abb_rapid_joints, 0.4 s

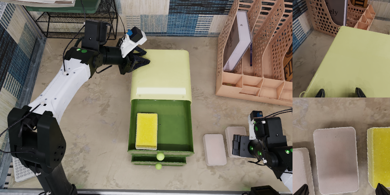R joints 7 52 32 -47 6 10, 203 -302 83, 37 -6 -93, -9 -100 3, 84. L joints -14 111 95 -27 51 36, 455 60 239, 26 -86 -43, -96 -29 1, 35. Camera 10 40 858, 43 2 -90, 2 -100 -1
T_ROB_R: MoveAbsJ [7.2,52.4,32.1,-47.2,6.4,10.3], vmax, fine, tool0;
T_ROB_R: g_MoveTo 83.6;
T_ROB_L: MoveAbsJ [-13.7,110.9,95.1,-26.9,50.5,36.1], vmax, fine, tool0;
T_ROB_L: g_MoveTo 35.2;

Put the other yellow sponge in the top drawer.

T_ROB_R: MoveAbsJ [-14.5,54.5,31.6,-40.5,-6.3,-13.4], vmax, fine, tool0;
T_ROB_R: g_MoveTo 84.2;
T_ROB_L: MoveAbsJ [-13.7,112.1,93.8,-29.9,48.0,35.4], vmax, fine, tool0;
T_ROB_L: g_MoveTo 35.5;
